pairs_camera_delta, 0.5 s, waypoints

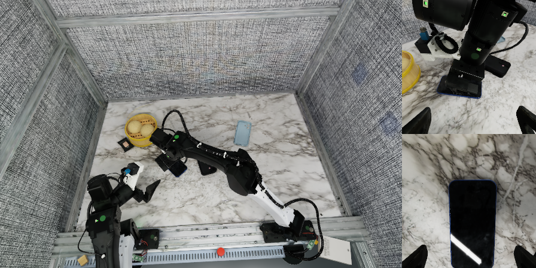R -135 112 953, -21 32 93, 72 -60 37, 94. L -198 156 791, 57 -42 70, 80 49 -35, 93. Camera 921, -3 -55 -83

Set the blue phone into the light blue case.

R: position x=+0 y=+16 z=+31 rotation rx=-0.7 ry=+0.8 rz=-0.6 grip=+1 | L: position x=+0 y=+0 z=+0 rotation rx=+0.0 ry=-0.2 rz=-0.1 grip=+1
